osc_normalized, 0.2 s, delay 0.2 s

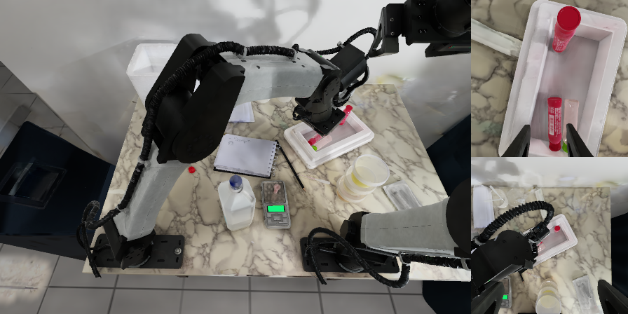R 282 -269 312, 47 1 -88, 2 -100 0, 94. L 316 -206 68, 27 -34 -90, -76 -65 2, 37. Camera -83 6 560, 52 2 -86, 2 -100 -1

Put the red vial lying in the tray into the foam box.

[0.000, 0.000, 0.000, 0.000, 0.000, 0.000, -1.00, -0.002, -0.002, -0.005, 0.004, 0.001, 0.001, 0.20]
